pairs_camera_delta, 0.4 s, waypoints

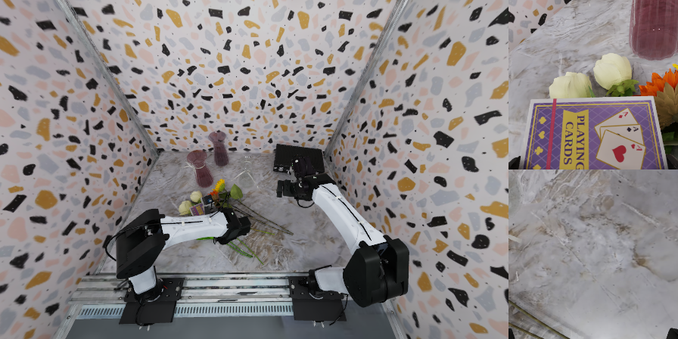R 154 97 729, -16 22 96, 98 14 13, 98. L -216 189 704, -62 -25 74, 78 -31 55, 88. Camera 793, 2 -64 -76

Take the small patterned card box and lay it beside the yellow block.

R: position x=-20 y=+2 z=-18 rotation rx=-8.9 ry=-4.9 rz=+1.9 | L: position x=+73 y=-8 z=-5 rotation rx=-0.4 ry=+4.7 rz=+14.5 grip=-6
